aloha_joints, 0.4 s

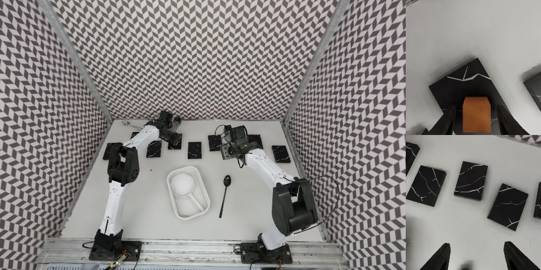R joints 18 93 70 -28 0 0, 416 -172 144, 58 18 -80, 31 -95 1, 63. L joints -17 141 121 -42 5 11, 559 123 36, 41 -23 -88, -48 -88 0, 53. Camera -104 -59 890, 63 2 -78, 2 -100 -1
[-0.288, 2.455, 2.107, -0.735, 0.092, 0.184, 0.58, 0.314, 1.631, 1.219, -0.494, 0.008, -0.007, 0.68]

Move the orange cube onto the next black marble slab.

[-0.288, 2.456, 2.107, -0.735, 0.091, 0.184, 0.15, 0.314, 1.632, 1.219, -0.494, 0.008, -0.007, 0.70]
